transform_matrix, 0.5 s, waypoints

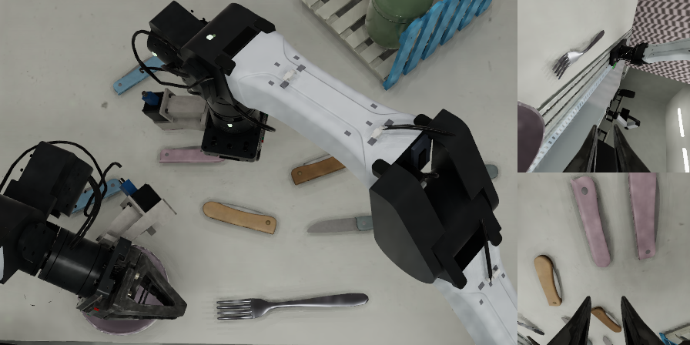R 312 32 51, 0 -3 -100, 99 -16 1, 35. L 90 101 118, -33 -85 -41, 5 -44 90, 20. Camera -2 -3 853, 32 1 -95, 1 -100 -1
right matrix: 0.158 0.987 0.005 0.312 0.987 -0.158 -0.033 0.032 -0.032 0.010 -0.999 0.051; gripper: 0.035
left matrix: 0.942 0.046 -0.332 0.090 -0.279 -0.443 -0.852 0.101 -0.186 0.895 -0.405 0.118; gripper: 0.020

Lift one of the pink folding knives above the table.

right matrix: 0.199 0.980 -0.011 0.308 0.980 -0.199 -0.009 0.054 -0.011 -0.009 -1.000 0.043; gripper: 0.036
left matrix: 0.942 0.045 -0.332 0.090 -0.279 -0.443 -0.852 0.101 -0.186 0.895 -0.405 0.118
